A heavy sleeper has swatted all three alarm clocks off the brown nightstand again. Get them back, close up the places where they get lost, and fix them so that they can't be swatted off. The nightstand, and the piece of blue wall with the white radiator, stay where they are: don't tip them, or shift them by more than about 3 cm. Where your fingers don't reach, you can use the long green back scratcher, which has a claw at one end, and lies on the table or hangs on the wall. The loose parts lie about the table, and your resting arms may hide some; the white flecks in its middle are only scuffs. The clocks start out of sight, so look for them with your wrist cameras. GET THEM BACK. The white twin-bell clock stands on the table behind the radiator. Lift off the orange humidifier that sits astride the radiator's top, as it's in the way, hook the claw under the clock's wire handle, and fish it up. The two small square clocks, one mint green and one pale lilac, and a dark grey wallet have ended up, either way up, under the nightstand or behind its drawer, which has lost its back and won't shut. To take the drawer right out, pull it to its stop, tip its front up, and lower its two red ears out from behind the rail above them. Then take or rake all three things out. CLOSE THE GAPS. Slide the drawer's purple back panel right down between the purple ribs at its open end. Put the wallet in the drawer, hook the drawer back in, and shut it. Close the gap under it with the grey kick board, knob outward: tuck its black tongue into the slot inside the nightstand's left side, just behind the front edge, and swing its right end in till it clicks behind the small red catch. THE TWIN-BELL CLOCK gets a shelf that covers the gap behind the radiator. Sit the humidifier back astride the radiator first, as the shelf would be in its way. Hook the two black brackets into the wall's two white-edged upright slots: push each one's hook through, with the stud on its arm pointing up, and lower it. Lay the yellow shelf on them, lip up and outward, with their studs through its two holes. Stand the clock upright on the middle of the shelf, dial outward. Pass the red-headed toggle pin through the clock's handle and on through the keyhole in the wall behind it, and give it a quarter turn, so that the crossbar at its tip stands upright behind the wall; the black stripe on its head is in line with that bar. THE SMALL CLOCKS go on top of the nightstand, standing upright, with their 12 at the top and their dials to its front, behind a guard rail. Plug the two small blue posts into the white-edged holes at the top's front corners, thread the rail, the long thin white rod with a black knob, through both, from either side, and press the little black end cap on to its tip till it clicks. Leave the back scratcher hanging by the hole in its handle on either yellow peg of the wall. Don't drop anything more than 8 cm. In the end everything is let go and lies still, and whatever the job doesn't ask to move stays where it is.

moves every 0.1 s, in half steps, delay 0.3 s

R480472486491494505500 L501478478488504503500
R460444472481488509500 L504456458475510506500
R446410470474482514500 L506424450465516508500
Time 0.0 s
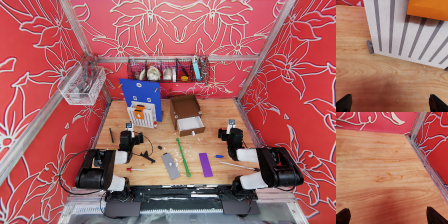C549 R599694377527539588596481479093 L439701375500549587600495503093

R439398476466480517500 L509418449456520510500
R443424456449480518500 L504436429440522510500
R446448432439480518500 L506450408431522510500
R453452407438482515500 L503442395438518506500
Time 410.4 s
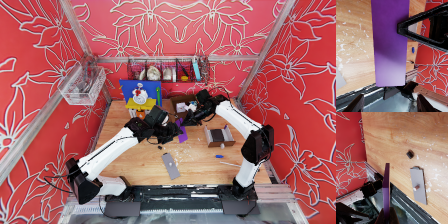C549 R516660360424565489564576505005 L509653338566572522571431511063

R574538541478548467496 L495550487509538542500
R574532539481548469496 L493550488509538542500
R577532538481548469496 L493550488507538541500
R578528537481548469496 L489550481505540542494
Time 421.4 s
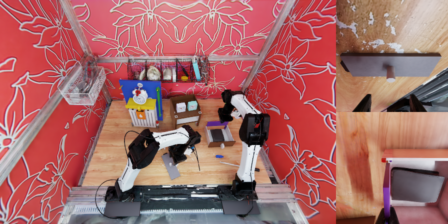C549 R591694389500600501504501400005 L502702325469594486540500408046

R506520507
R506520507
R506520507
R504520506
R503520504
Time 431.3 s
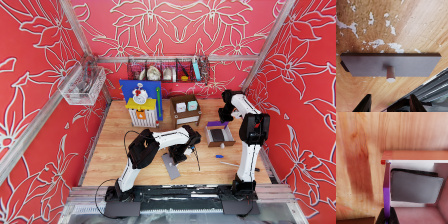C549 R591695389500600500505500400005 L502702325469594486540500408046

R498520508
R498520508
R498520508
R501520507
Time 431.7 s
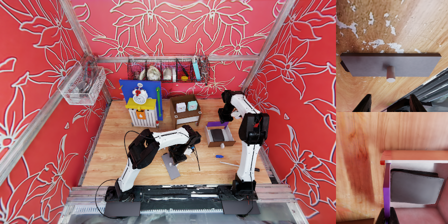C549 R591695389500600499504499400005 L502702325469594486540500408046

R500520504
R500520504
R498520504
R500520504
R500520504
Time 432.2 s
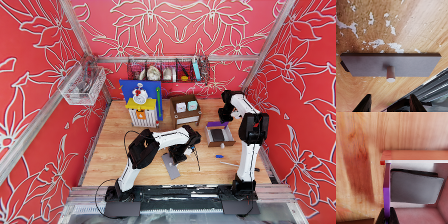C549 R591695389500600499504499400005 L502702325469594486540500408046

R500520504
R500520504
R500518504
R500518504
R499506502
R500492500504502500496
R500478500507502499496
R501466498511500501496
R501466498511500501496
R501466498511500501496
R499468497511500501496
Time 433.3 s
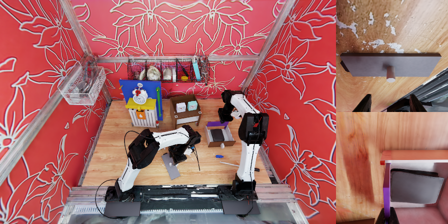C549 R591695389500600499504499400005 L502702325469594486540500408046

R498468499511500501496
R498468499509500500496
R498468499509498500496
R499476497506498501496
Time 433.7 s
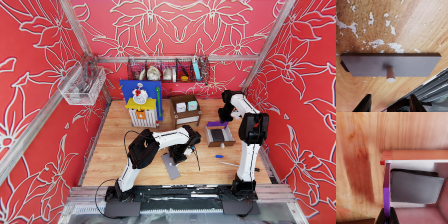C549 R591695389500600500503500400005 L502702325469594486540500408046

R499486497
R499498497
R499506497
R499508497
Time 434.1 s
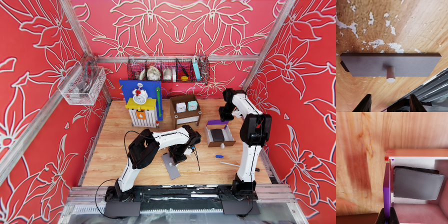C549 R591691390500600505503505400005 L502702325469594486540500408046

R499508497
R499506497
R499506497
R499506497
R499506497
R499506497
R498506499
R498506499
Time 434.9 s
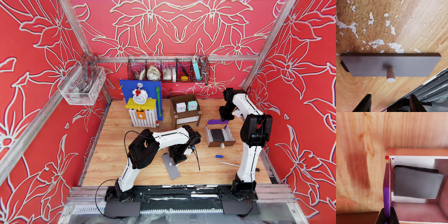C549 R591690390500600505504505400005 L502702325469594486540500408046

R498506499
R497512501496502498496
R496516503
R498518504
R500516504497502496496
R499514506497502496496
R499514506
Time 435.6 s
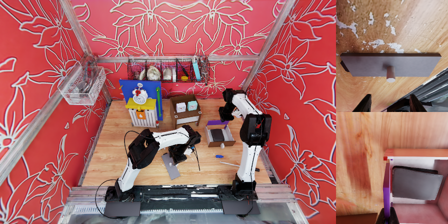C549 R591692389500600503504503400005 L502702325469594486540500408046

R501510507
R501500507
R501496507
R503496508
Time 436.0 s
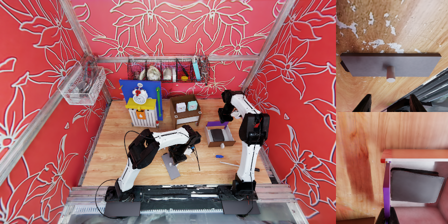C549 R591695389500600500504500400005 L502702325469594486540500408046

R503496508
R501496507
R501496507
R501496507
R501496507
R501496507
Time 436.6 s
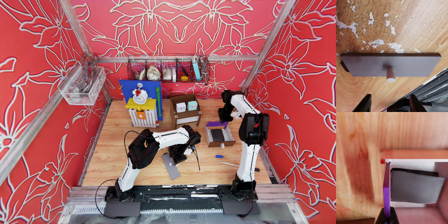C549 R591695389500600500504500400005 L502702325469594486540500408046

R501496507
R502498505
R503498504
hold
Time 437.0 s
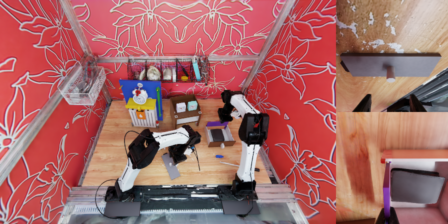C549 R591695390501600501503501400005 L502702325469594486540500408046

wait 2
R500502500497500501496
R500508500
R499514497496500500496
R501518494493500501496
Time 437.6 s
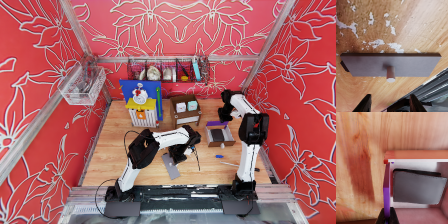C549 R591695390502600502503502400005 L502702325469594486540500408046

R501520494491500500496
R500524496491500500496
R498524495491500500496
R501524494493500501496
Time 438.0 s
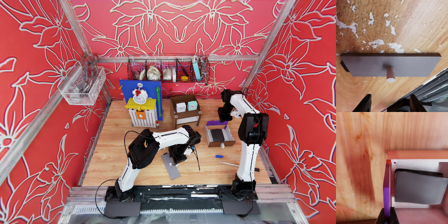C549 R591695391502600502503502400005 L502702325469594486540500408046

R501524494494500499496
R501524494494500499496
R501524494494500499496
R501524494494500499496
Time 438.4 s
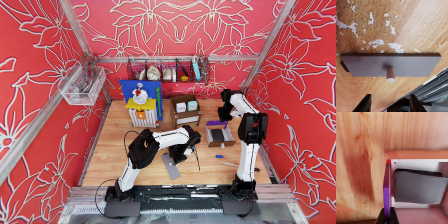C549 R591695391502600501503501400005 L502702325469594486540500408046

R501524494494500499496
R500524491493500501496
R500522491493500501496
R500522491494500499496
R500522491494500499496
R500522491494500499496
R500522491494500499496
R500520491492500498496
R500520491494500499496
R500520491494500499496
R500520491494500499496
R500520491492500498496
R500520491492498498496
R500520491493498497496
R499518493495498497496
R499518493495500497496
R499520493495500497496
R499518488493498497496
R500516487493498497496
R500516487493500497496
R499514484493500497496
R500514482493498497496
R500512480493498497496
R500512482495500497496
R499512484495500497496
R499512484493498497496
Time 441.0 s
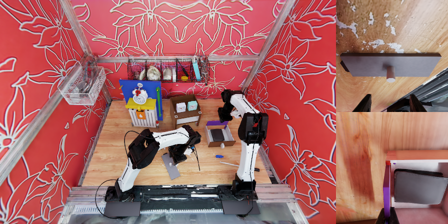C549 R591695391501600501502501400005 L502702325469594486540500408046

R499512484492498498496
R499512484492500498496
R499512484492500498496
R499512484492498498496
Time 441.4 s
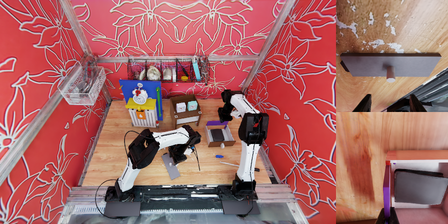C549 R591695391501600502502502400005 L502702325469594486540500408046

R499512484492498498496
R499512484492498498496
R499512484493500497496
R499512484492500498496
R499512484492500498496
R499512484492500498496
R500508487495498497496
R500504487
R499498488496498498496
R499494488499500497496
R499494488
R499496488
R499496488
R501496489
R499496488
R498496490
R499496488
R499496488
R498496490
R498496490
R499496488
R499496488
R499496488
R499486488
R499478488501498498496
R499470488504498497496
R499462488505500498496
R499468488
R499472488
R499478488503498499496
R500482491501498498496
R500486491499498497496
R500492491
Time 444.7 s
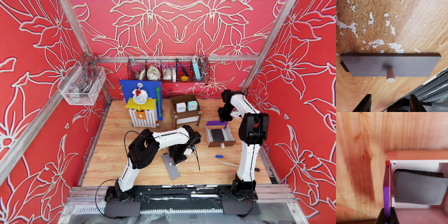C549 R591695391501600502502502400005 L502702325469594486540500408046

R500492491
R500492491
R500492491
R500490491
R500492491
R500492491
R500492491
R500492491
R500492491
R500494491
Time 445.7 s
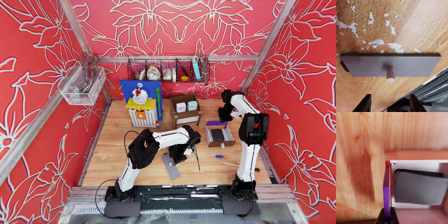C549 R591695391501600503502503400005 L502702325469594486540500408046

R501494494
R501494494
R501494494
R502494496
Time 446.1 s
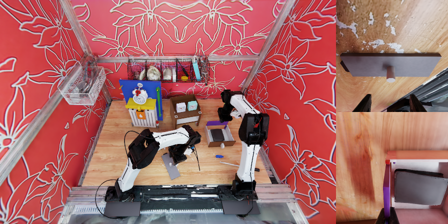C549 R591695391502600503503503400005 L502702325469594486540500408046

R498494504
R499494506
R498494508
R499494506
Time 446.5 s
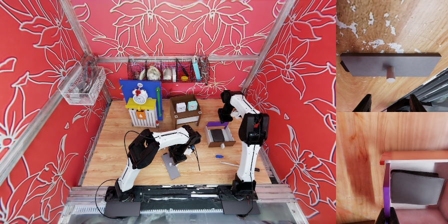C549 R591695389503600500503500400005 L502702325469594486540500408046

R498492508
R498492508
R498490508
R498490508
R498490510
R499490511
R499490511
R499494513505502503496
R497496512505502503496
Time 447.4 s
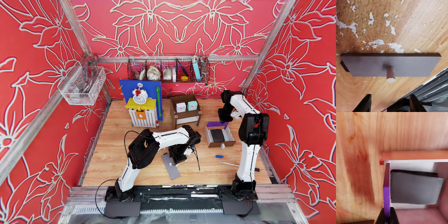C549 R591695389503600500503500400005 L502702325469594486540500408046

R497498512
R498498510
R498500508
R499502506
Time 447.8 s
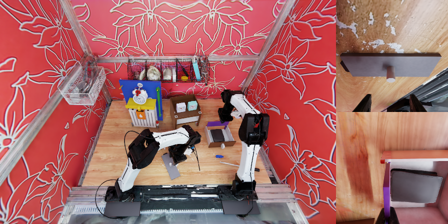C549 R591694389503600500504500400005 L502702325469594486540500408046

R498502504
hold
hold
hold
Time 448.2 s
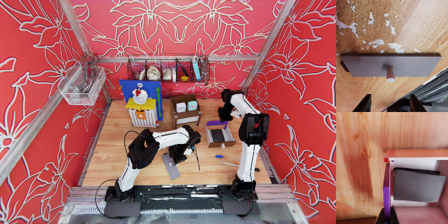C549 R591693390502600502504502400005 L502702325469594486540500408046

hold
hold
R502504496
R501504494497498501496
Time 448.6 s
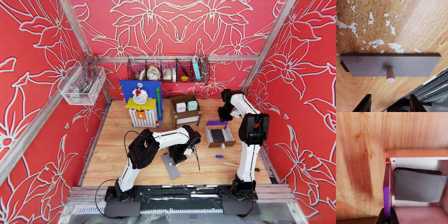C549 R591693390502600502503502400005 L502702325469594486540500408046

R501506494
R501506494
R499506493
R501506494
R501504494
R499504493
R501504494
R500504496
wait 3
R501506498498500499496
R501510498496500498496
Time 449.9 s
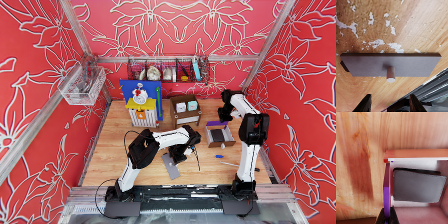C549 R591694390501600502504502400005 L502702325469594486540500408046

R501516498
R501520498494500499496
R501524498492500498496
R500526500492500498496
R500524500492500498496
R500520500494500499496
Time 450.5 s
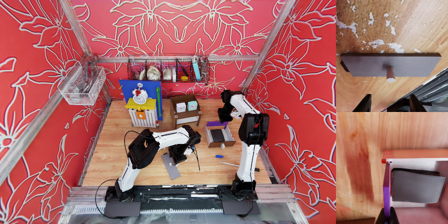C549 R591695389501600501504501400005 L502702325469594486540500408046

R501516498
R501514498
R500514500
R500514500
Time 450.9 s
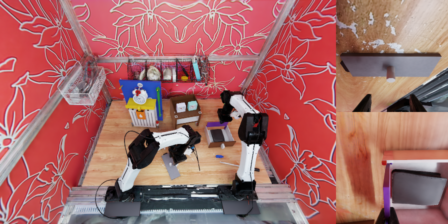C549 R591696389501600500504500400005 L502702325469594486540500408046

R501512498
R500506500
hold
R502496501
R502496501
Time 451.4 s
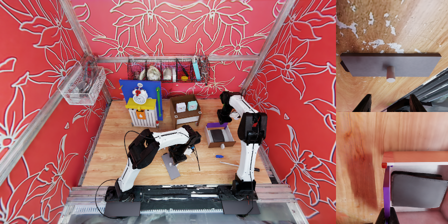C549 R591698389501600498505497400005 L502702325469594486540500408046

hold
hold
hold
hold
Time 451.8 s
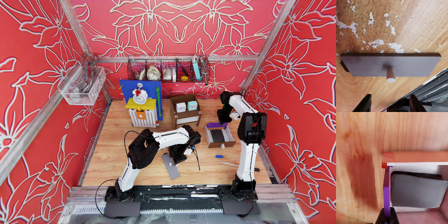C549 R591698389501600497505497400005 L502702325469594486540500408046

hold
R502508501505500498496
R502516501510500498496
R502526501510500498496
R501522503510500498496
R501510507512500499496
R501510507510500498496
